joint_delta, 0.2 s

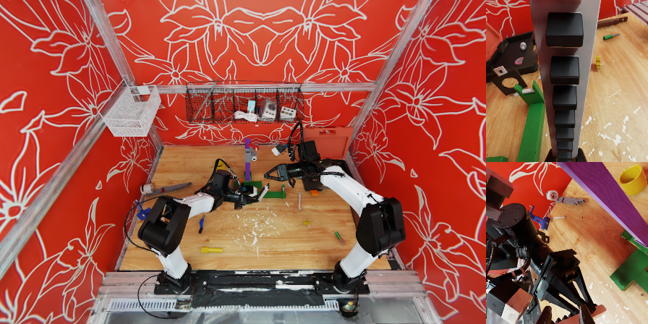R joints 20 97 78 -29 -55 9, 348 -36 229, 10 90 -42, 59 -39 -70, 20. L joints -24 98 49 10 55 49, 301 11 121, 6 -93 -36, -97 3 -24, 16. Camera -138 59 881, 65 1 -76, 0 -100 -1

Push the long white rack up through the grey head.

R500500500500500500499 L353450391698181472484
